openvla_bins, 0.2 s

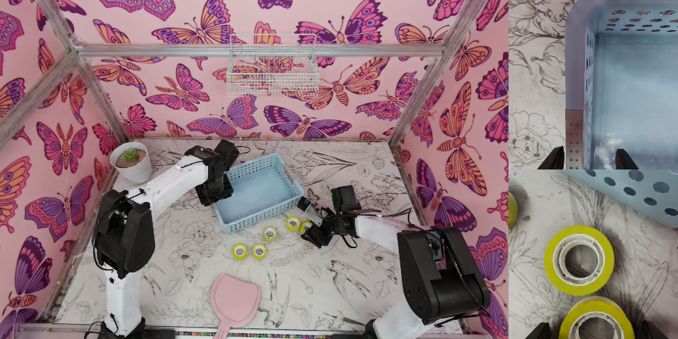R 181 195 858, -44 28 85, 58 -63 51, 66. L -126 95 849, -8 45 89, 90 -35 25, 40. Camera 815, -1 -62 -79

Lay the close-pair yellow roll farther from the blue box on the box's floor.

128 128 128 128 128 128 183 128 128 128 128 128 128 111
